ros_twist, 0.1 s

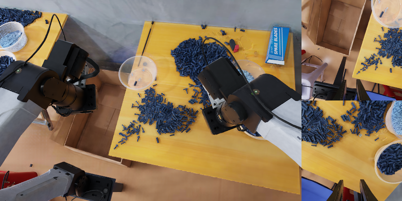R 247 -90 153, 19 5 -98, 51 -86 5, 28. L 220 274 177, 20 5 -98, 27 -96 1, 17. Camera 49 -3 720, 36 18 -92, 20 -97 -11

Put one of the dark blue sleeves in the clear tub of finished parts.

right_twist: {linear: {x: -0.005, y: 0.097, z: -0.097}, angular: {x: -0.06, y: 0.09, z: 0.30}}
right_gripper: {position: 0.028}
left_twist: {linear: {x: -0.022, y: -0.034, z: -0.071}, angular: {x: -0.06, y: 0.20, z: 0.11}}
left_gripper: {position: 0.017}
